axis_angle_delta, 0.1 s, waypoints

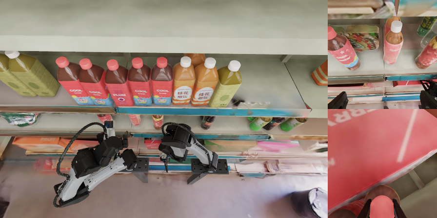R 187 36 231, 70 34 -63, 0 88 47, 28. L 106 270 560, 84 -3 -54, -2 -100 2, 93. Camera -185 31 1297, 51 1 -86, 2 -100 0

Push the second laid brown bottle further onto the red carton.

right position: 0.0 0.2 0.2; rotation: 0.37 -0.93 -0.08 0.3; gripper: 5.6
left position: 0.0 0.0 0.0
